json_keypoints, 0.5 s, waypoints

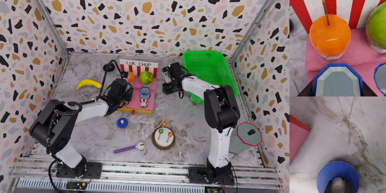R 462 -118 28, 41 17 -90, 42 -90 2, 15. L 406 118 92, 79 -17 -59, -21 -98 0, 54. Camera -102 14 843, 53 0 -85, 4 -100 2
{"right": {"points": [412.9, -138.4, 135.1, 454.7, -102.1, 27.3, 469.5, -133.5, 28.0]}, "left": {"points": [311.4, 138.5, 163.7, 398.2, 82.1, 92.6, 413.5, 154.8, 92.4]}}

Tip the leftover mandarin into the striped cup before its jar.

{"right": {"points": [412.9, -138.3, 135.1, 456.4, -105.3, 27.3, 468.0, -130.0, 27.9]}, "left": {"points": [309.0, 140.4, 152.8, 395.4, 88.1, 79.6, 409.5, 154.7, 80.3]}}
